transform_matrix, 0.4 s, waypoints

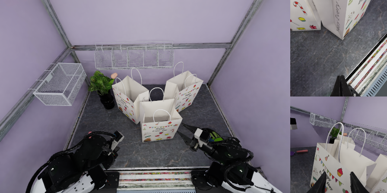R 168 -111 293, 62 78 8, 74 -62 26, 38. L 110 191 204, 45 -45 -77, -71 -70 0, 0. Camera -50 57 793, 64 -1 -77, -2 -100 0
right matrix: -0.254 0.741 0.621 0.168 0.101 -0.618 0.780 -0.111 0.962 0.261 0.082 0.293; gripper: 0.038
left matrix: 0.540 -0.710 0.452 0.110 -0.549 -0.704 -0.450 0.191 0.638 -0.005 -0.770 0.204; gripper: 0.000

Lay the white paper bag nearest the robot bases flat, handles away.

right matrix: -0.259 0.732 0.630 0.190 0.108 -0.626 0.772 -0.080 0.960 0.268 0.083 0.298
